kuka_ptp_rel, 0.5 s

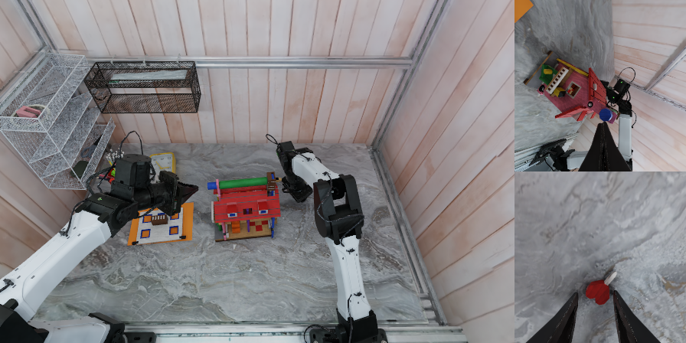R joints 16 136 109 -59 15 74, 468 -223 19, 14 -22 -96, -87 -50 -1, 44. L joints -20 75 62 -24 23 -91, 335 107 250, 56 -63 -54, 56 -20 81, 3. Camera -124 -62 877, 64 -1 -77, -1 -100 0

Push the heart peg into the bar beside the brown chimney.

R: PTP_REL {A1 0.05, A2 0.22, A3 0.32, A4 -0.16, A5 -0.01, A6 -0.05}
L: GRIP(2.8)
